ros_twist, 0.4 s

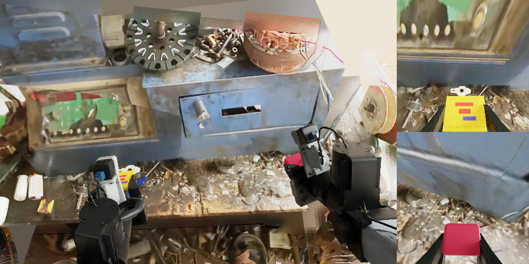R 289 -254 71, 81 7 -59, 9 -100 1, 36. L 352 99 109, 92 -18 -35, -19 -98 0, 46. Camera 3 -2 712, 56 -11 -82, -29 -95 -8

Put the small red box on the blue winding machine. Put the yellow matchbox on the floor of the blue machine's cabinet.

right_twist: {linear: {x: 0.044, y: 0.236, z: -0.017}, angular: {x: 0.01, y: 0.00, z: 0.82}}
right_gripper: {position: 0.033}
left_twist: {linear: {x: -0.001, y: 0.010, z: 0.008}, angular: {x: -0.01, y: -0.01, z: -0.04}}
left_gripper: {position: 0.043}
